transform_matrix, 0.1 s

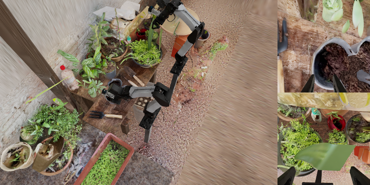R 273 -307 314, 47 3 -88, 2 -100 -2, 95. L 295 310 94, 55 0 -83, 24 -96 16, 33. Camera -176 762 1361, 23 -41 -88, -87 -49 0
right matrix: 0.882 0.024 0.470 0.273 0.014 -1.000 0.026 -0.307 0.470 -0.016 -0.882 0.314; gripper: 0.095
left matrix: 0.799 0.243 0.550 0.295 0.291 -0.957 -0.001 0.310 0.526 0.161 -0.835 0.094; gripper: 0.033

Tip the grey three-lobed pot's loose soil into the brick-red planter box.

right matrix: 0.882 0.025 0.470 0.273 0.014 -1.000 0.026 -0.307 0.470 -0.017 -0.882 0.314
left matrix: 0.731 0.205 0.650 0.321 0.291 -0.957 -0.024 0.329 0.617 0.207 -0.759 0.094; gripper: 0.032
